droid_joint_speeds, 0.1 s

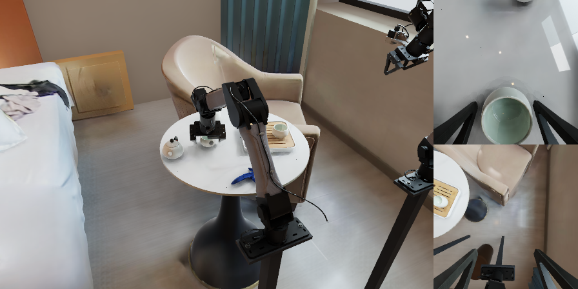R joints -12 76 99 -85 -5 -12, 273 -350 302, 46 0 -89, 2 -100 1, 92. L joints 2 127 95 -34 10 20, 514 303 23, 40 -15 -90, -35 -94 0, 92. Camera -483 705 761, 75 -33 -58, -41 -91 -1

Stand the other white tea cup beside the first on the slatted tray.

[0.00, 0.00, 0.00, 0.00, 0.00, 0.00, 0.00, 0.00, 0.01, 0.03, -0.03, 0.01, 0.03, 0.07]
